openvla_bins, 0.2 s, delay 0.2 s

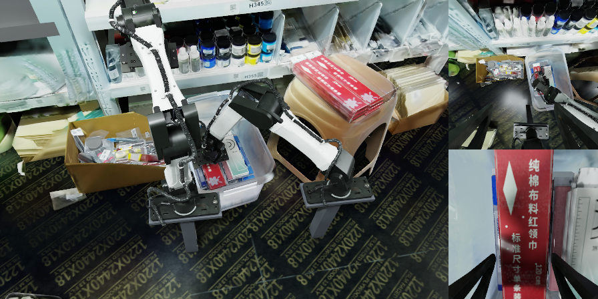R -60 44 1375, -9 33 94, 95 -26 18, 86. L -194 -224 963, -8 15 99, 99 -11 9, 94. Camera 1250, 0 -60 -80

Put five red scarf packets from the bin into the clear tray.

127 130 131 128 128 128 209 128 128 128 128 128 128 255
